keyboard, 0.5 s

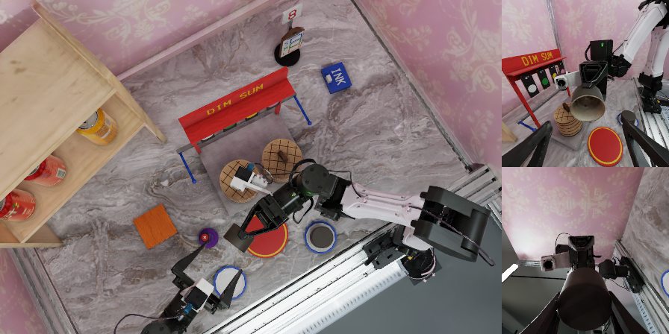R -15 898 24, -79 -3 -62, -5 100 2, 55. L -63 891 -33, 61 3 79, 79 9 -61, 88. Camera 1144, 0 98 18, 100 0 0

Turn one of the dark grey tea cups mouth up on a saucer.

R> f1 x13 L> x1
